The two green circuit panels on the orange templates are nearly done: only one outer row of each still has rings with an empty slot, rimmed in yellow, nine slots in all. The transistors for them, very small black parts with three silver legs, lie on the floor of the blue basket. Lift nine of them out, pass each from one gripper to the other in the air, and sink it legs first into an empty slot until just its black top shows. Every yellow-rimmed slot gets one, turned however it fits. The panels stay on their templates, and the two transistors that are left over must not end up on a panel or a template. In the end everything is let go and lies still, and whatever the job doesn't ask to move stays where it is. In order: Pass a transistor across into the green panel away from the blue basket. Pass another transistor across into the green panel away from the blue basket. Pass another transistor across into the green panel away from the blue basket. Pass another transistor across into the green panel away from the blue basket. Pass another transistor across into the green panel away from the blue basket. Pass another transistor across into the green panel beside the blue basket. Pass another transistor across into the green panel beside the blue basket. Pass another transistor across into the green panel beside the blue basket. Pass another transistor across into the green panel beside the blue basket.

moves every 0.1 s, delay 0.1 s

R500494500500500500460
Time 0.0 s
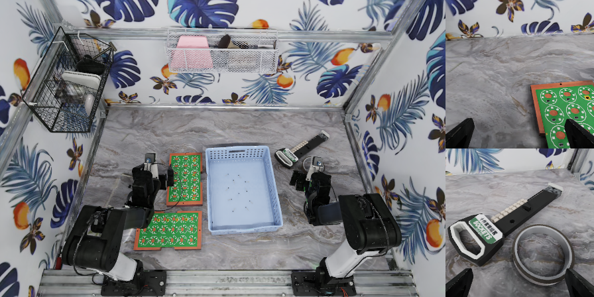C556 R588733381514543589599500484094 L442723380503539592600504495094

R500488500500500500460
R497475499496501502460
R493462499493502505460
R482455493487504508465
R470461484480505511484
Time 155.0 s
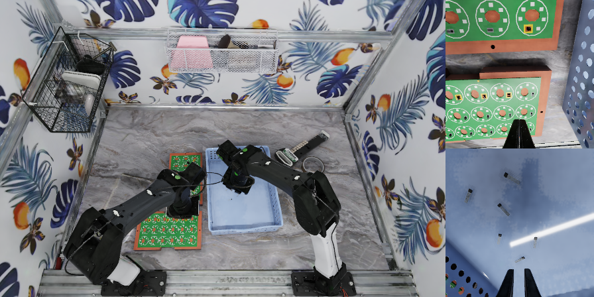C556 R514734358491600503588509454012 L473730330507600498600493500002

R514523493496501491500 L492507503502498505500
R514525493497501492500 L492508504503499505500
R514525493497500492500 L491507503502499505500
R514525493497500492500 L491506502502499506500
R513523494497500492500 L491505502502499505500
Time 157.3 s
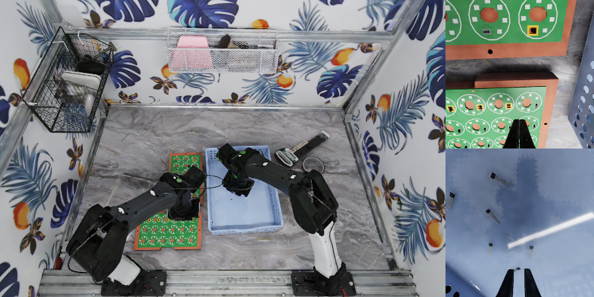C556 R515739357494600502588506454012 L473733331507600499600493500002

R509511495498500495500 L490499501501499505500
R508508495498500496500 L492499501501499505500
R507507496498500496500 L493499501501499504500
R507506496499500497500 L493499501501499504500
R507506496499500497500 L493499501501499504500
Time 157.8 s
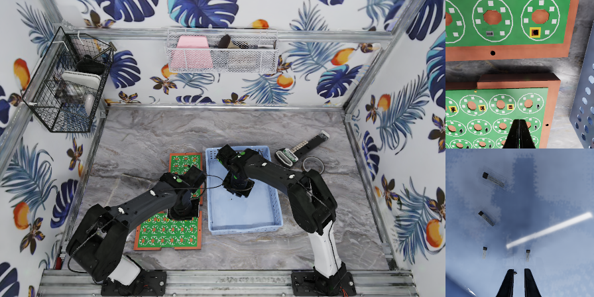C556 R516740357496600501588505454012 L473734331506600499600494500002

R507506496499500497500 L493499501501499504500
R506504498499500497500 L493499501501499504500
R505503498499500497500 L493499501501499504500
R505503498 L493499501501499504500
R504505499 L493500501501499504500
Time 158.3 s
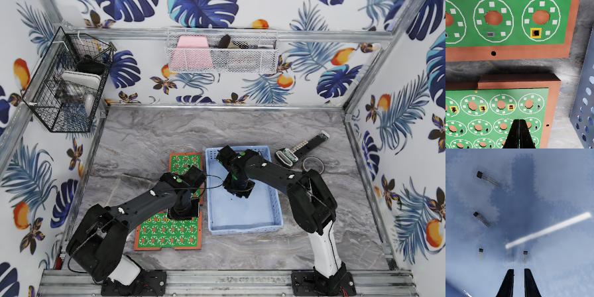C556 R516741356496600501589504454012 L473734331506600499600494500002

R504507499 L493502502501499505500
R504508499499500497500 L494504501500499504500
R504509499498500497500 L494505500499499504500
R504509499498500497500 L495505500499499504500
R504508499498500497500 L495505500499499504500
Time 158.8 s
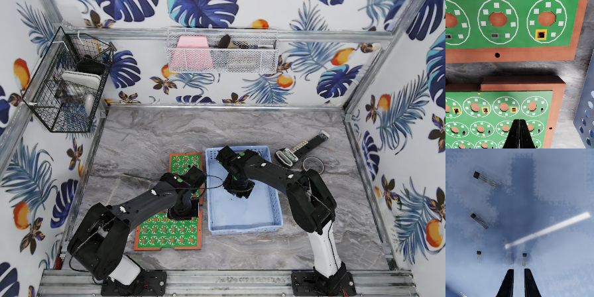C556 R517743356497600500589502454012 L472735332503600499600497501002

R503506499 L495503500499500503500
R503504499 L496501500
R503503500 L496500500
R503503500 L496500500
R503503500 L496500500
R503503500 L496500500
R503503500 L496500500
R502502500 L496500500
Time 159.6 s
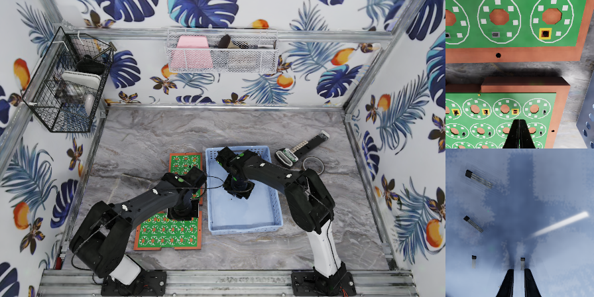C556 R517744356499600500589501454012 L471735331502600498600498501002

R502501500 L497500500
L498500500
R501498500
R501498500
R501498500
R501498500
hold
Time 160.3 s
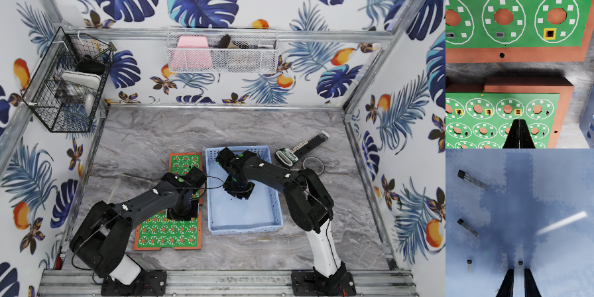C556 R517744356500600499589500454012 L471736331501600498600499501002

hold
hold
hold
L500502501500500501500
R500501500 L500504500499500501500
R500502500 L500505500
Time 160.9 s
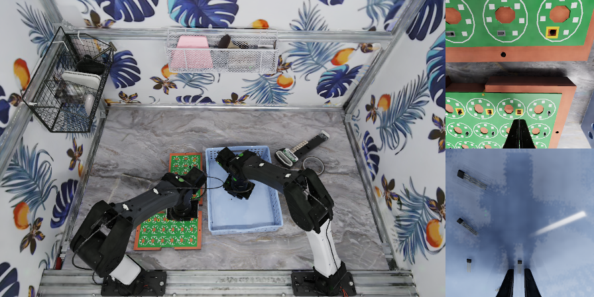C556 R517744356500600499589500454012 L470736331500600498600500501002

R501503500 L500504500
R501503500 L500503500499500501500
R501504500500500499500 L500502500
R501504500
R501504500
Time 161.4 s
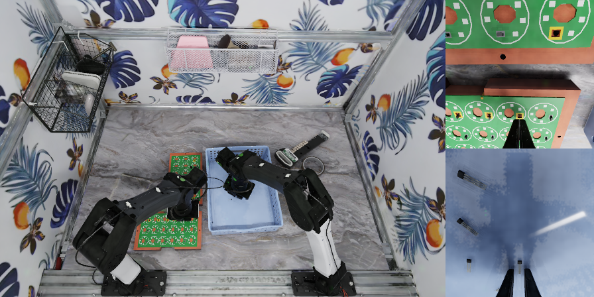C556 R518744356500600499589499454012 L470737331499600496600501501002

R500504499
R500504499
R500503499
R500503499
R500502499
R500503499
R500503499
R500503499
R500503499
R500502499
R500502500
R500502499
R500502499
R500502500
R500502499
R500502499
R500502500
R500502499
R500502499
R500502499
R500502499
R500502500
R500502499
R500503499
R500503499
R500503499
R500503499
R501503498
R501503498
R500503499
R500503498
R501503498
R501503499
R501503499
R501503499
R501503498
R500503499
R500503499
R501503499
R501503499
R500503498
R500503498
R500503498
R501503499
R501503499
R501503499
R501503498
R501503499
R501503498
R501502499499500500495 L500502500501500499500
R501500499500500500495 L501504500502500498500
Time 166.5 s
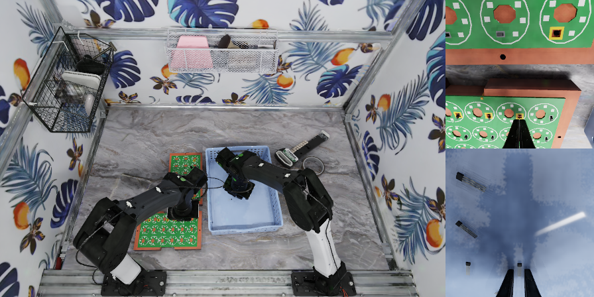C556 R518745356501600499589499454009 L470737331499600496600501501002

R500500499500500500495 L501506500
R499500500500500501495 L501507500
L501506500
L501505499
L501504499
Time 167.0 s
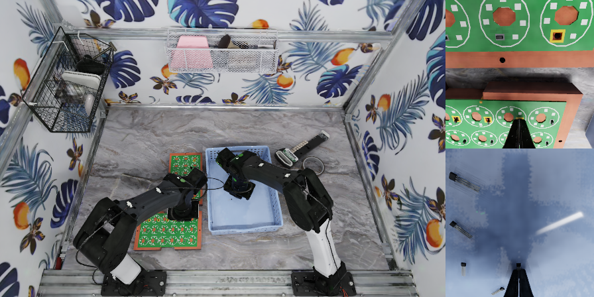C556 R518745356502600499589498454002 L470738332499600498600501501002

L501504498
R498500500500500501506 L501504498
L501504498
L501504498
L501503498
L501503498
L501502499
L501502499
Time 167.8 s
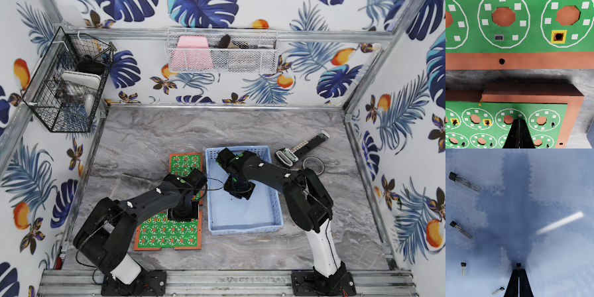C556 R518745356502600499589498454002 L470739332499600498600501501002

L501502499
L501502499
L501502498
L501502498
hold
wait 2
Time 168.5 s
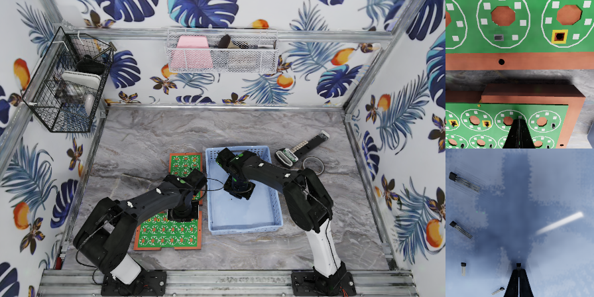C556 R518745356502600499589498454002 L470739332499600498600501501002

hold
hold
hold
R499496500 L501499499499500499515
R499491500 L501499499499500499515
R499487500502496503500 L501491499499500500510
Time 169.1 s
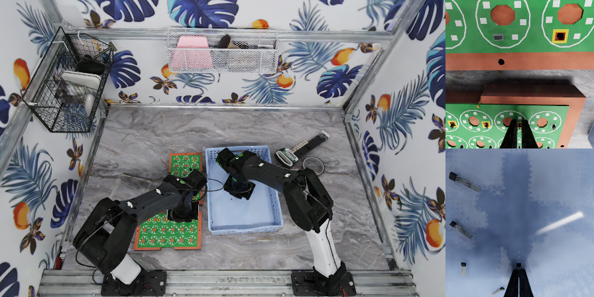C556 R518745356502600499589498454002 L470739331500600498600500501015

R499483501503491505500 L501482499
R498478501505484507500 L501474500499501496500
R498474502507480509500 L503469502501503491500
R498470503510477510500 L504469504500505489500
R497468505511475511500 L504471506499506488500
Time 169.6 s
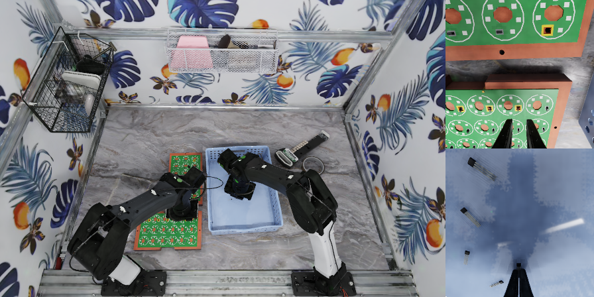C556 R518743354495600502595505469002 L470732331505600499600495499015

R494468507513474511500 L507473511499507488500
R493470510513474510500 L509475513500508487500
R493471510514474510500 L511475515500509486500
R492471511515474509500 L512475517501509485500
R492471511516474509500 L512476519501509485500
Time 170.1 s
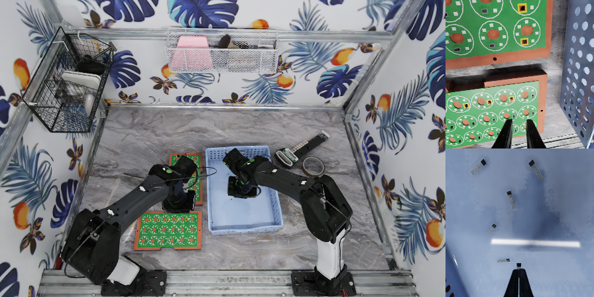C556 R517738355484598510599516500002 L472724336518598498598482492015

R490470512516475509500 L513478520501508486500
R490470513517475509500 L514481520501508486500
R489470513518475509500 L514483520501508486500
R489471513519475508500 L514484521501508485500
R488470513519475508500 L514483522501508485500
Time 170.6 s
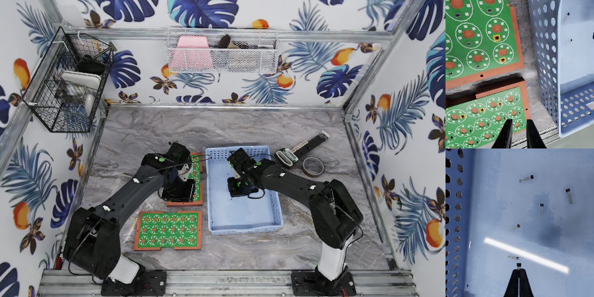C556 R514734357472594518592521532002 L476717342533594498593467484015

R488469514520476508500 L515483523502508485500
R488469514521476508500 L515482523502509485500
R488468513522477508500 L516483523503508485500
R487468514523477508500 L515483524503508484500
R486467514523477507500 L516483523503508484500
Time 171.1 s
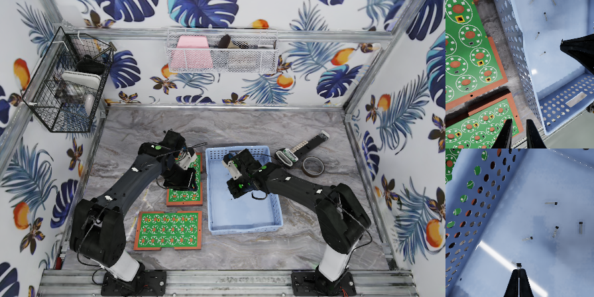C556 R511731359462589525580518557002 L479712350545589498587456476015

R486466515524478507500 L516483525503508484500
R486466515525478507500 L517483525504507484500
R486466515525479507500 L516483524504507484500
R486465515526479506500 L516483525504507483500
R485464515527479506500 L517483527505507483500
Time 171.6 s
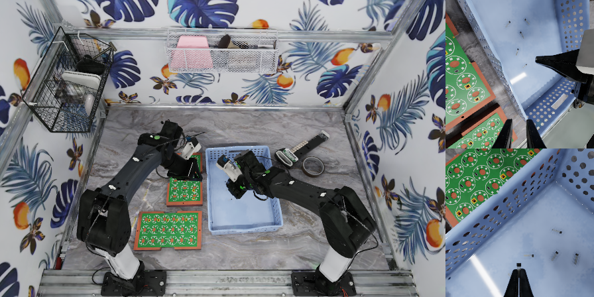C556 R507727362450580533560504580002 L484707358559581497576443468015

R486464514527480506500 L518485527505507483500
R486464514526481506500 L518486525506506484500
R489466513522486506500 L515488521505505486500
R490466512521488506500 L514493516504503489500
R491467511519489505500 L514496514503502492500
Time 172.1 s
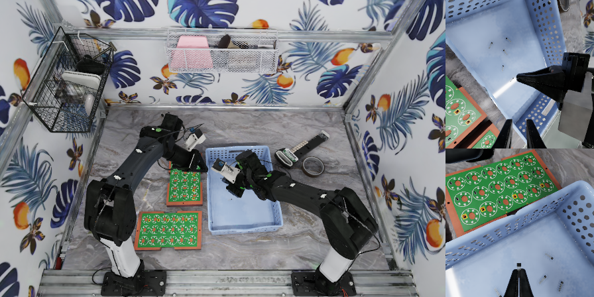C556 R504724365443572539543487589002 L489705363568573496567436463015

R491468510518490505500 L514499513503501494500
R492468510517491505500 L514501512502501495500
R492469509516492505500 L514502510501501495500
R492469509516492505500 L514503508501501495500
R492469509514493505500 L513503507501501496500
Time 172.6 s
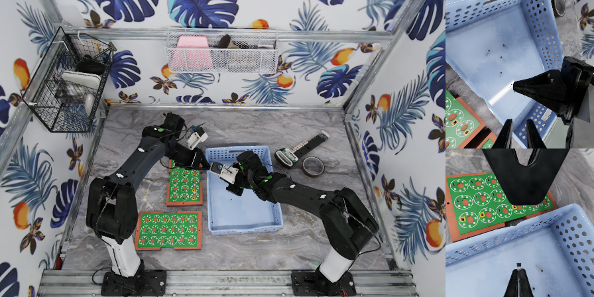C556 R502722367438566543533473590002 L491706366570572497565435461015

R493471508511495505500 L511503506500500496500
R493472507508497505500 L510505505499500496500
R495474506506498505500 L508505504499500497500
R495475506506499505500 L507504504499500497500
R495475506505499505500 L506504504499501497500
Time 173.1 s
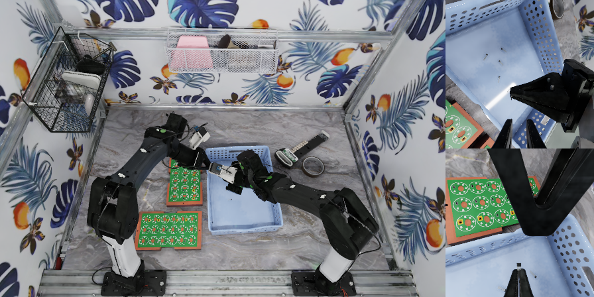C556 R501720368436564544530469590002 L493706366570571498565435460015

R495475506505499505500 L506504504499501497500
R496475506505499505500 L506504504499501497500
R495475506505499505500 L506503504499501497500
R495475506505499505500 L506503504499501497500
R495475506505499505500 L505503504499501497500
R495475506505499505500 L506503504499501497500
R495475506505499505500 L506503504499501497500
R495475506505499505500 L506503504499501497500
R496478505505499504500 L506502504500501497500
R498485504503499503500 L505502504500501497500
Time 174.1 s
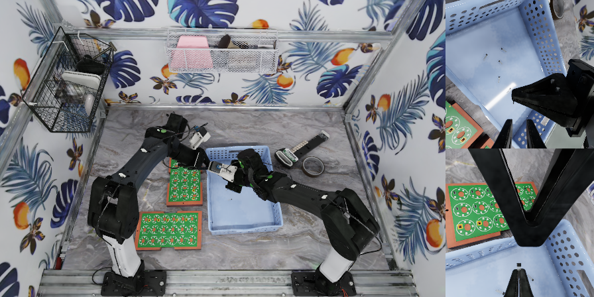C556 R500716369434560545530467589002 L493707367570571498565435460015

R500493502 L505501503500501497500
R500495502 L505500503500501497500
R501495502 L505500502500501497500
R501496503 L505500502499501497500
R501495503 L505500502499501497500
R501495503 L505500502499501497500
R501495503 L504500502500501497500
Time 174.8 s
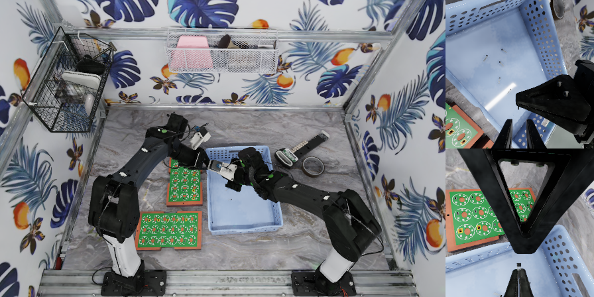C556 R499715369433559545530467589002 L493707367570571498565435460015

R501496502 L504499502500501497500
R501496502 L504499502
R501497502 L503499502
R500497501 L503500502
R500497501 L503500502
R500498501 L504504501
R500499500 L505508499502501499500
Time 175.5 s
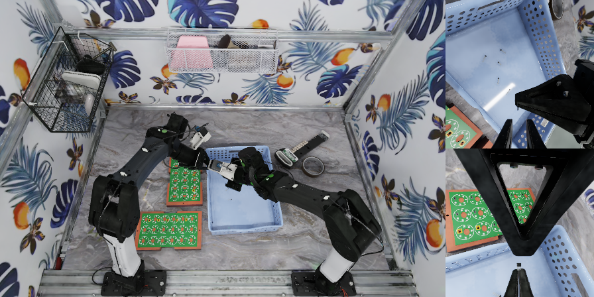C556 R499715369433559545530466589002 L494707367571570498564434460015

R500500500 L504509499
L506508499502502499500
L507504503504501499500
L507504503504502498500
L507505502504501499500
